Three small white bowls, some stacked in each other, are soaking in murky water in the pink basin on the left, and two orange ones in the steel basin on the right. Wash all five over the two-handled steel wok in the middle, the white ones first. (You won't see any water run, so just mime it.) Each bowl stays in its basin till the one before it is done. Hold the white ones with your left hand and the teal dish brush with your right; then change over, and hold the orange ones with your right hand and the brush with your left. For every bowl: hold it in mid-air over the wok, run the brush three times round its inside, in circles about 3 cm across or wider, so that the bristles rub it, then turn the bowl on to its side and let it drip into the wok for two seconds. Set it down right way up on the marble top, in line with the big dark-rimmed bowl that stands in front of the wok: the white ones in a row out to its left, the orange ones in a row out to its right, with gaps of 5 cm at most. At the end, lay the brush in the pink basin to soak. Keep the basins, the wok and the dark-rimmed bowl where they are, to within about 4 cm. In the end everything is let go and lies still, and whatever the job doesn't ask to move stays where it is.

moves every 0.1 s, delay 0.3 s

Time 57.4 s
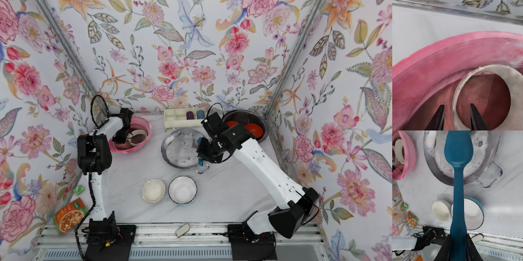C550 R503654344459588524586546477019 L381704402448584514500484599030

L499509499
L500507499
L501506499
L501506499
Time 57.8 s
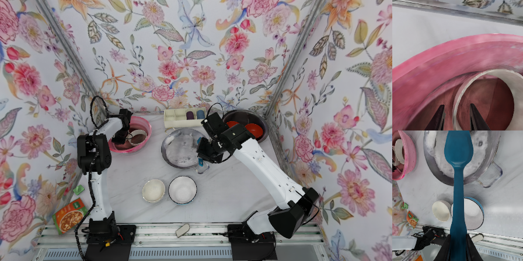C550 R503654344459588524586546477019 L380706402448584514500484599030

L501506499
L501506498
L501505498
L501503499
hold
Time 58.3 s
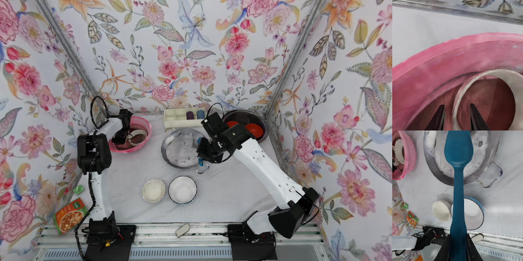C550 R503654344459588524586546477019 L380707402448584514501484599030

hold
hold
hold
hold
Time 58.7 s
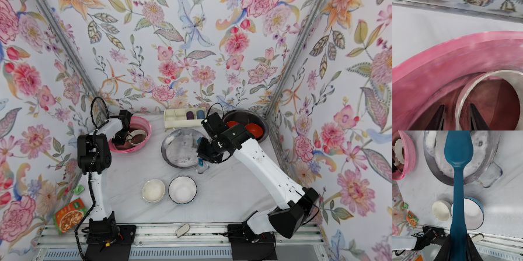C550 R503654344459588524586546477019 L380708402448584514501485599030

hold
hold
L500499500500500500469
L500499500500500500469
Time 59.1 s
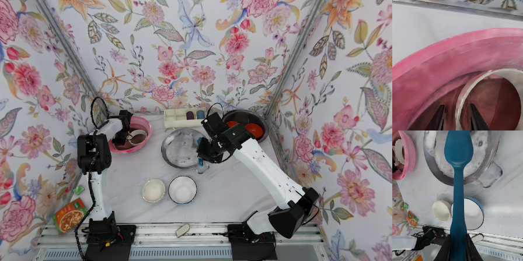C550 R503654344459588524586546477019 L380708402449585514501485599030

L500499500500500500488
L501499499500499500490
L501499499500500500490
L501499499500500500490
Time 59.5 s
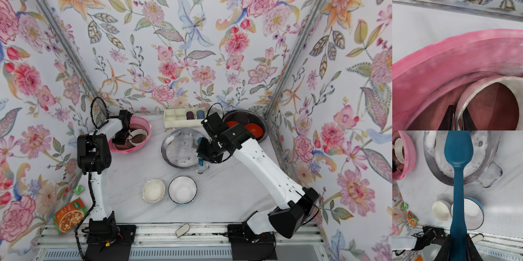C550 R503654344459588524586546477019 L380708402449585514501484599011

L502484499
L503469499
L503461499
L505449504
L505443505504500500490
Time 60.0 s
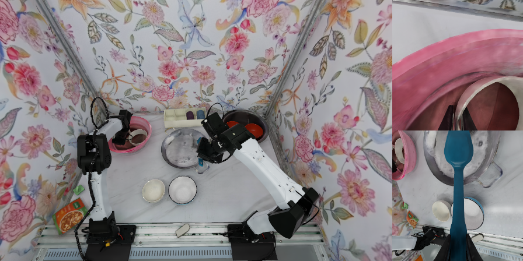C550 R503654344459588524586546477019 L380707401449585513501485599010

L505444504504500501490
L506445503504508503490
L508447501504515505490
L512445500504522507490
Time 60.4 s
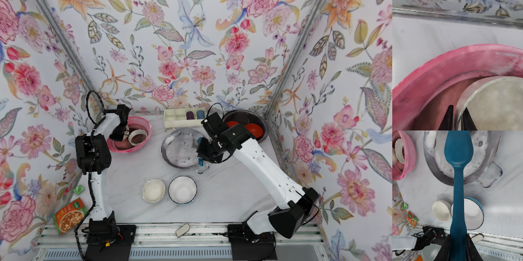C550 R503654344459588524586546477019 L380697402450586511501487599010

L514436503507526508490
L518434506510528509490
L521439510511529509490
L527449510511529509490
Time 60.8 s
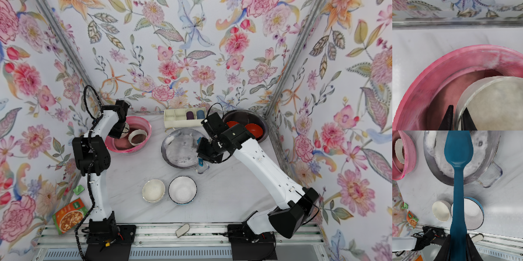C550 R503654344459588524586546477019 L382689400450585514514492599010

L532456511511529509490
L537460511511529509490
L540460512512529508490
L542460513514529507490
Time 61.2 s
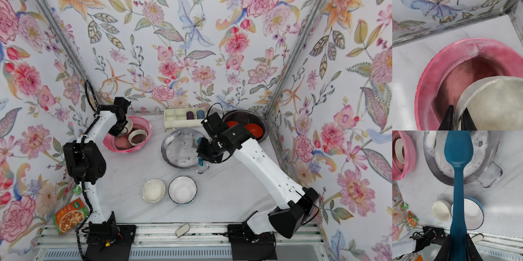C550 R503654344459588524586546477019 L389678398451583529541493591010

L542460513514528506490
L542462513515528506490
L543463514515528505490
L544465513515528505490
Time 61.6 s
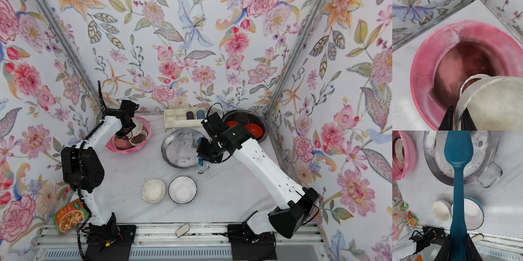C550 R503654344459588524586546477019 L401676397457580541566497575010

L545464513516528504490
L546464513516529504490
L547463513516529503490
L548461514516529503490
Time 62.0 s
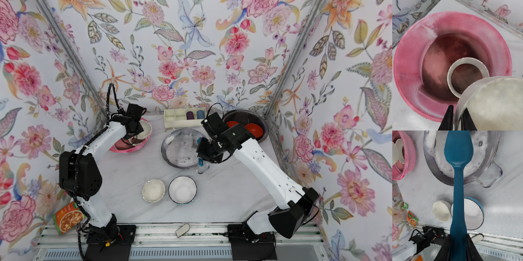C550 R503654344459588524586546477019 L413676396466578552585502553010

L549461513517529502490
L550461512517529502490
L550461511516529502490
L551459512516529501490
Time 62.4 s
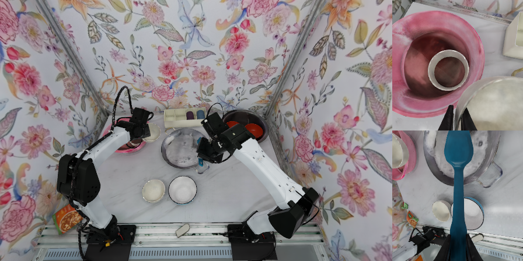C550 R503654344459588524586546477019 L425677395478577560596506527010

L551459512516529500490
L551461510516529500490
L551463509516529500490
L552466509516530500490
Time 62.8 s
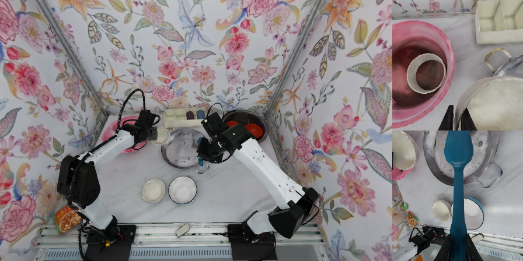C550 R503654344459588524586546477019 L438677395492576565599512498010

L552468509515530499490
L553473509515530499490
L553477510514530499490
L554483510513531500490
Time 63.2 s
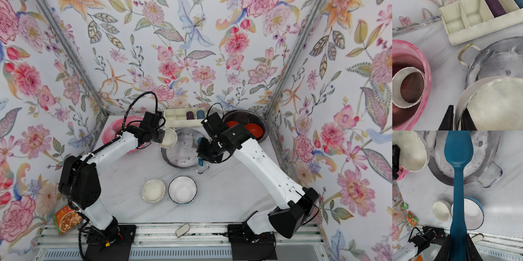C550 R503654344459588524586546477019 L450677393507575566594516471010

L555488510512531500491
R488502506500501501490 L555487510513531500491
R478505511500501502490 L555482511514531498491
R479505512 L546472514515524495491
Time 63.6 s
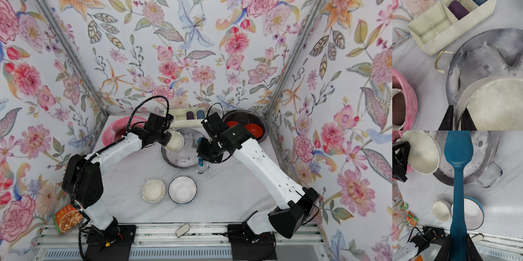C550 R503654344459588524586546477019 L461679392522576562582520446010

R476504513500501503490 L536463516516516492491
R478500513501501504490 L526459517515509491491
R477499512501501504490 L523459518515506491490
R481499509501500503490 L521460517514504491491
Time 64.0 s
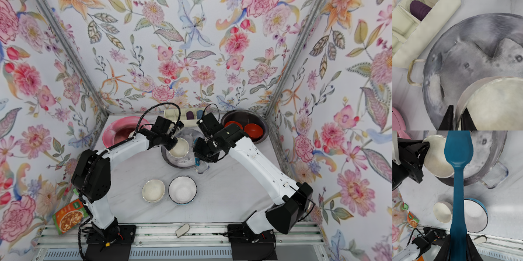C550 R499657346459588523585546476019 L470687390532579553565523427010

R483499508 L521460517513503491490
R485499507 L519464516512503491491
R485498507500500502490 L514472512510502492490
R485500506 L507483508507501495491
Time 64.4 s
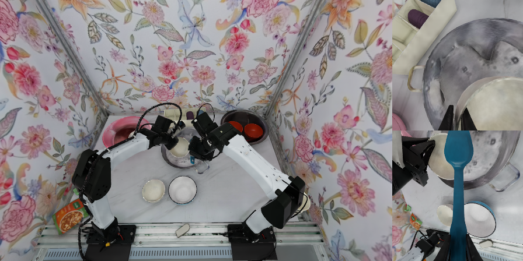C550 R495658348457588523585548476019 L472685391535577554561525425010

R486500506 L503490504504500497491
R486500505 L501493502
R487499505 L500495500
R489498504 L499497499
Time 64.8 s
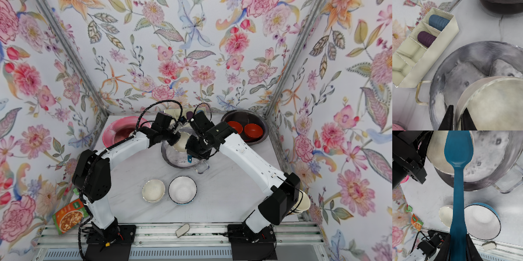C550 R492659350457587522584548476019 L476679394540570559561527426010

R492497503 L499497499
R494497502 L499498499
R494497502 L498498499
R494497502 L498498498
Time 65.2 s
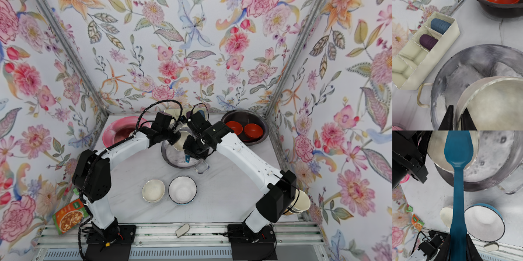C550 R490660351456587522584548476019 L477678395541569560562528426010

R495497502 L498498499
R496498502 L499499499
R498499502 L499501499
L499503499
L499503499
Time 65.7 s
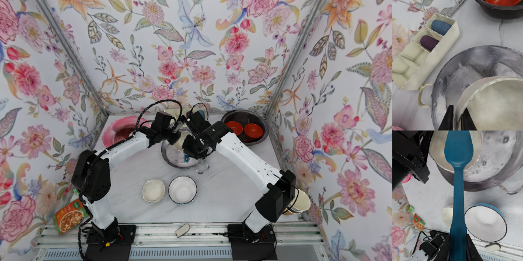C550 R488659351456587522584549476019 L477676395542568560562528426010

L499503499
L499503499
L499503499
L499502499
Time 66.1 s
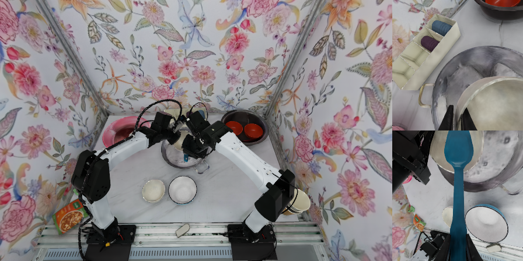C550 R488659351456587522584549476019 L477676395542568560562528426010

hold
hold
hold
hold
R492506505504503499490
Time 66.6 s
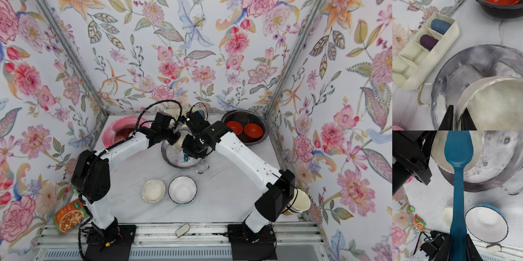C550 R488659351456587523584549476019 L477677394541568560562528426010

R484511509508506498490
R485512509508506498490
R488520507505505497490
R493521507503505496490
R493522506502504496490
R494519503501502497490
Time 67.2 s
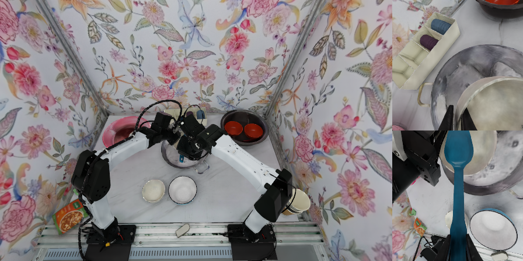C550 R483660352457585529583550477019 L477677394541568560562528426010

R498517504500502497490
R501516504
R502516504
R502517503
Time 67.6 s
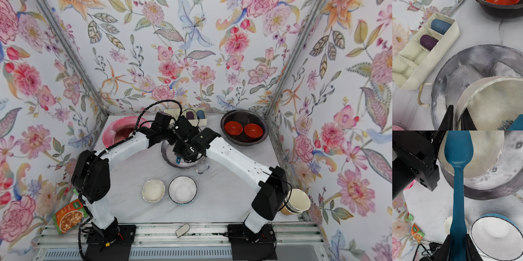C550 R480664353459586532584549477019 L477677394541568560562528426010

R502518503498500498490
R502518504
R503515503
R503512500
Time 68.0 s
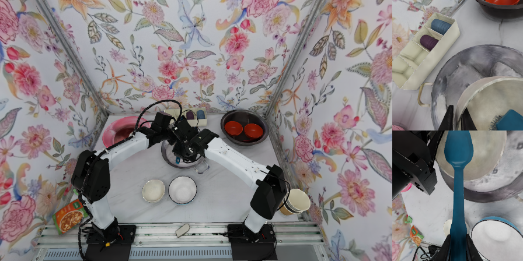C550 R479667354460586532584548476019 L477677394541568560562528426010

R503510499
R503509499
R504509499
R504510499
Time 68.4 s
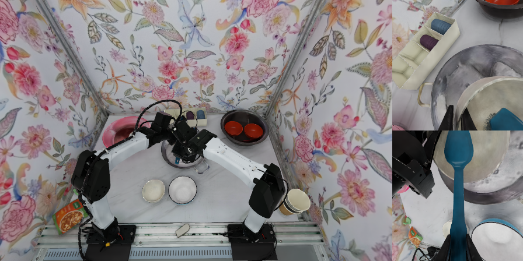C550 R479668355460586532584548476019 L477677394541568560562528426010

R504508499
R503505500
R501502500
hold
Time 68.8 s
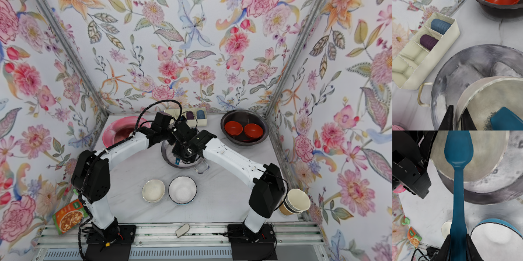C550 R479670355461587531585547476019 L477677394541568560562528426010

hold
hold
hold
R513506506502503496490
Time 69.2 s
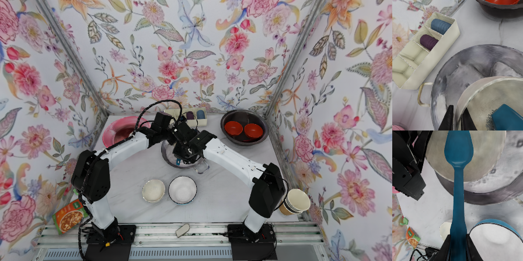C550 R479671355461587531585547476019 L477677394541568560562528426010

R525513512503506493490
R526512512504506493490
R509499521510503500490
R495489528514501505490
R493486528514501507490 L500498501
R483486520510497510490 L501498501
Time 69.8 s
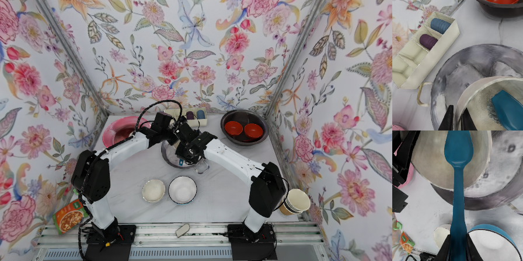C550 R482675357464588532586544475019 L477677394541569560561527426010

R474490511505492513490
R479498495496491510490 L502499499
R485510480487491506490 L502499499
R491510480488493503490 L503499499
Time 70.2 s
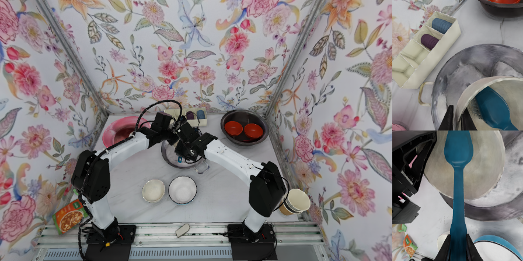C550 R480675361459583538584551481019 L476677395540568561562528427010

R505513475486497497490 L504498500
R518516471484501491490 L504496501
R520515473485502490490 L504496502
R530512477488506485490 L504494503
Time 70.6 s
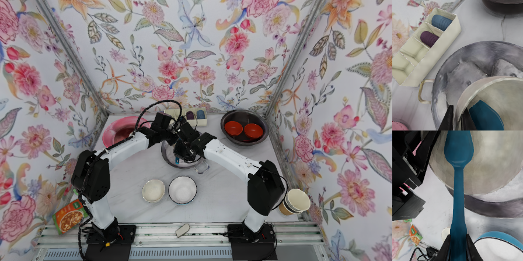C550 R477676359452583530582554482019 L475678394539570560562528427010

R538507483492510482490 L503494504503500499491
R533498501502513485490 L502495504503500499491
R526491517510513489490 L500495505
R520490517509511493490 L499497504
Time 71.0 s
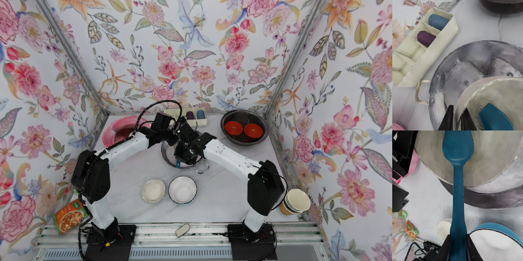C550 R479678355456586524585549480019 L476678393541570558561526425010

R506485523512508500490 L498500502
R495480530516505506490 L497503499
R492480529515504508490 L497504498
R482483517509498511490 L497504498
